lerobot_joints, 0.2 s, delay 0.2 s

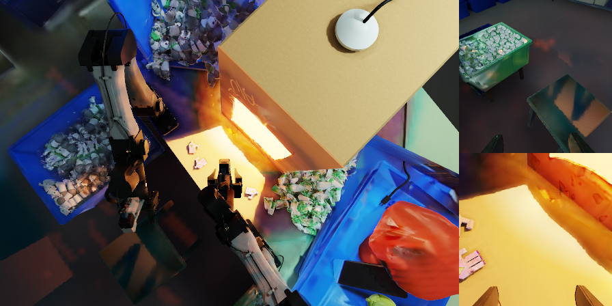R joints 92 66 26 -11 27 28, 69 -31 76, 44 57 -69, 81 -59 3, 64. L joints -125 70 35 10 0 0, -218 -4 173, -51 -74 -44, -82 57 -1, 54. Camera 79 -42 974, 4 6 -100, 80 -60 0
{"right_j1.pos": 91.8, "right_j2.pos": 66.1, "right_j3.pos": 25.5, "right_j4.pos": -10.9, "right_j5.pos": 27.1, "right_j6.pos": 27.6, "right_grip.pos": 70, "left_j1.pos": -124.8, "left_j2.pos": 70.2, "left_j3.pos": 34.8, "left_j4.pos": 9.6, "left_j5.pos": -0.3, "left_j6.pos": 0.3, "left_grip.pos": 59}

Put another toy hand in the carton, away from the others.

{"right_j1.pos": 100.7, "right_j2.pos": 57.9, "right_j3.pos": 18.3, "right_j4.pos": -12.5, "right_j5.pos": 26.7, "right_j6.pos": 28.8, "right_grip.pos": 71, "left_j1.pos": -124.8, "left_j2.pos": 70.2, "left_j3.pos": 34.8, "left_j4.pos": 9.6, "left_j5.pos": -0.3, "left_j6.pos": 0.3, "left_grip.pos": 60}
